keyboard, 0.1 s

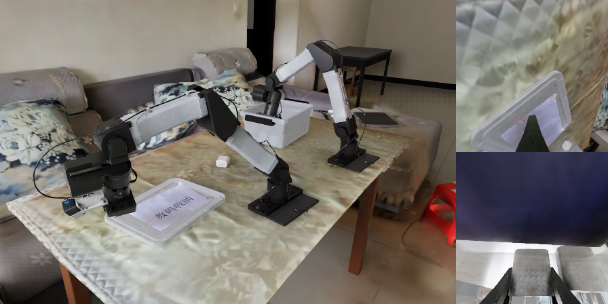R 157 516 1405, -26 91 -32, 80 2 -60, 41. L -278 470 728, -25 87 43, -44 -49 75, 0. Camera 553, 0 39 92, 100 0 0

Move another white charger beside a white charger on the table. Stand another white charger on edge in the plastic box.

R> x11
